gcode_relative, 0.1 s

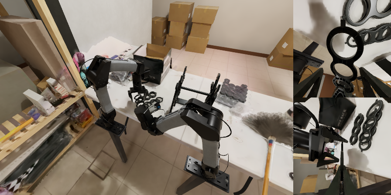R 154 154 123, 74 61 -28, 1 -42 -91, 6. L 212 202 111, -22 -16 -96, 64 -77 -2, 87. Camera -276 -107 706, 63 32 -71, 45 -89 0

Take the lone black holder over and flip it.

T1 G91 G1 X0.0 Y0.0 Z0.0 A-8.3 B-6.4 C3.4 S0.0
T2 G91 G1 X0.0 Y0.0 Z0.0 A0.0 B0.0 C0.0 S87.9
